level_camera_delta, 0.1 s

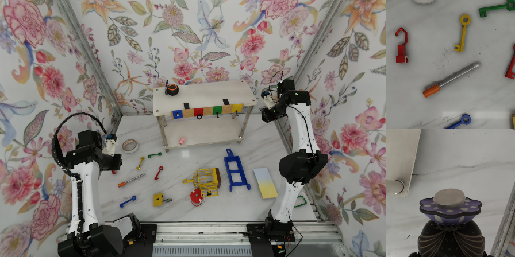R 378 617 582, 2 89 45, 94 -18 31, 49. L -344 656 345, 1 91 40, 100 -1 0, 28. Camera 878, -1 77 64, 100 1 0

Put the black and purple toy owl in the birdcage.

R482434491520491498457 L500500500500500500501
